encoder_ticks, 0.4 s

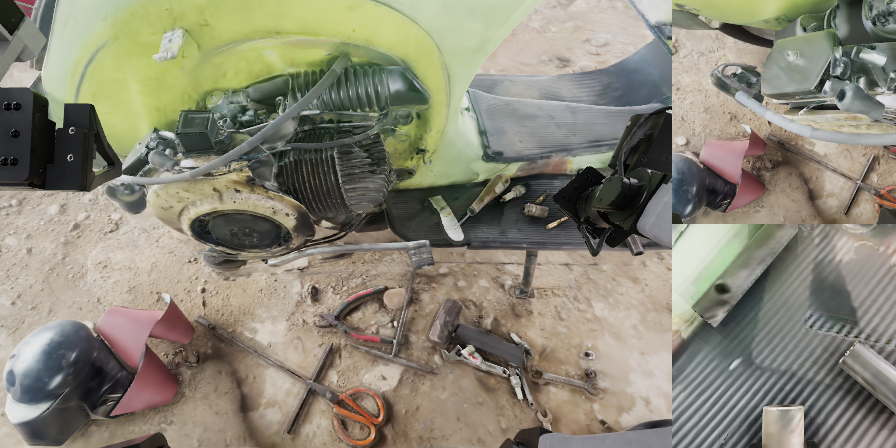R joints -24 93 54 -12 11 24, 366 -401 287, 48 -42 -77, -75 -65 -12, 19. L joints 14 76 98 -85 7 11, 268 257 506, 45 0 -89, 1 -100 0, 92. Camera 55 0 755, 52 0 -86, 0 -100 0
1778,3106,2666,1909,2175,2317,19,2202,2911,3163,1080,2125,2178,92

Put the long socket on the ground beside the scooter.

1780,2893,2594,1775,2186,2335,5,2202,2911,3163,1080,2125,2178,92
